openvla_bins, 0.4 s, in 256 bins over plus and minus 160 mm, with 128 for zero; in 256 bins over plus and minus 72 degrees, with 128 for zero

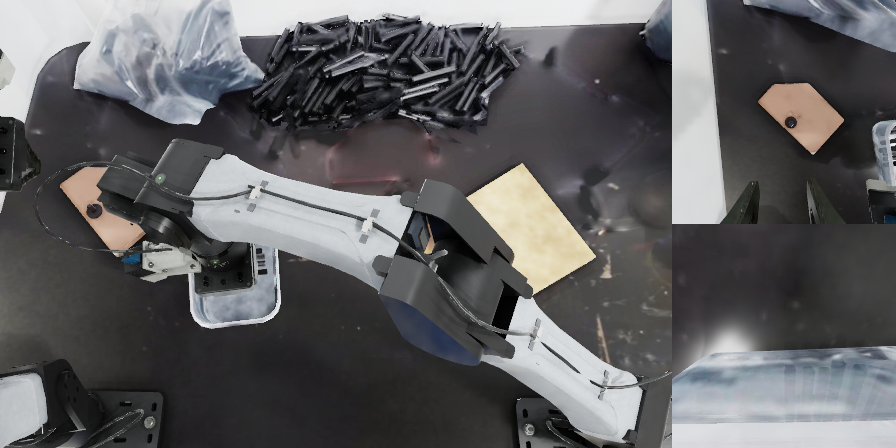R -125 60 716, 4 37 93, -12 -92 37, 14. L -345 -62 605, 3 6 100, 100 2 -3, 34. Camera 706, -2 -38 -92

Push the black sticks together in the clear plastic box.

130 140 124 127 131 127 13 128 128 128 128 128 128 95
